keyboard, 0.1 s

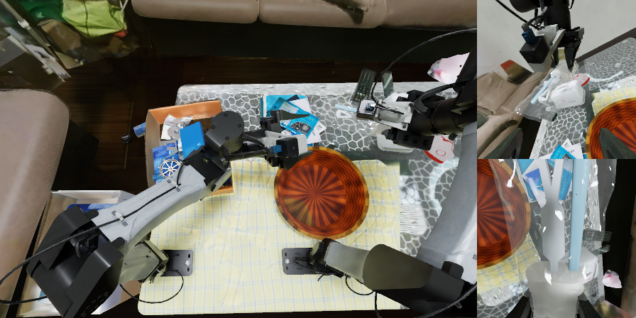R 339 447 246, 0 91 41, 23 -40 89, 39. L 148 444 218, 98 2 19, 16 52 -84, 78. Camera 736, 1 94 34, 100 -1 0

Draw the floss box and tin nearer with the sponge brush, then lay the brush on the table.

R> a10 s2 q3 l1 x39
